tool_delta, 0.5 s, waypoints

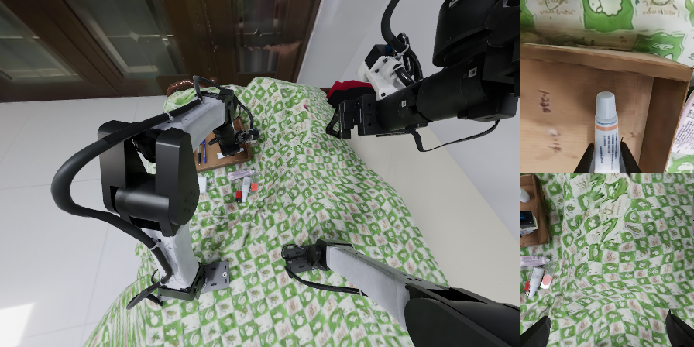R 218 243 226, -8 89 45, 99 1 16, 92. L -80 510 319, 6 99 9, 34 6 -94, 18. Camera 568, 6 91 40, 100 -7 0

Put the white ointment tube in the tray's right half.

R500500500500500500501 L501504526500500504494
